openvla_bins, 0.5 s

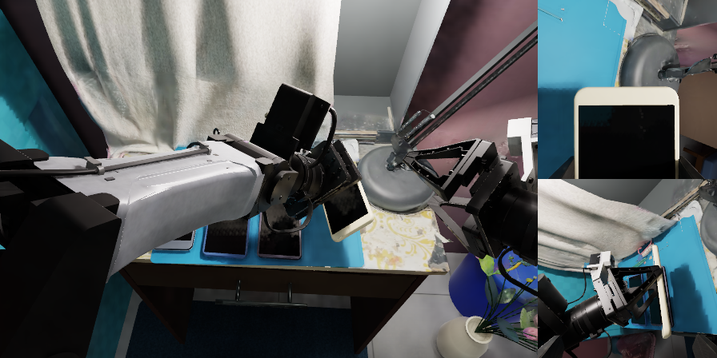R 187 5 444, -55 -33 77, 54 55 63, 94. L 104 9 587, 58 10 81, 72 -53 -45, 70. Camera 581, -1 -59 -81

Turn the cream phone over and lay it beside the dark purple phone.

150 130 117 116 180 81 255 136 135 140 137 84 185 159
